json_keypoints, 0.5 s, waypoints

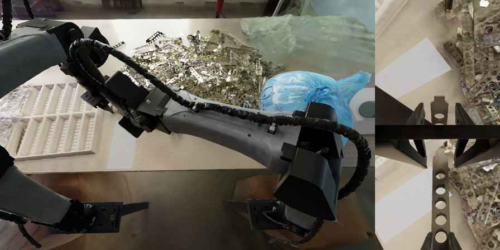R 282 159 126, 32 47 -82, 82 -57 0, 18. L 333 233 125, -6 -7 -100, 82 -57 -1, 36. Camera 54 -7 568, 42 -1 -91, -2 -100 0
{"right": {"points": [242.8, 102.3, 224.3, 266.3, 170.0, 126.1, 297.3, 148.4, 126.0]}, "left": {"points": [339.7, 240.8, 244.4, 355.8, 216.7, 124.7, 310.3, 248.4, 125.0]}}

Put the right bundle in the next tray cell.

{"right": {"points": [242.9, 102.3, 224.3, 272.6, 165.6, 126.1, 291.1, 152.7, 126.0]}, "left": {"points": [339.7, 240.8, 244.4, 344.1, 224.8, 124.8, 322.0, 240.2, 124.9]}}
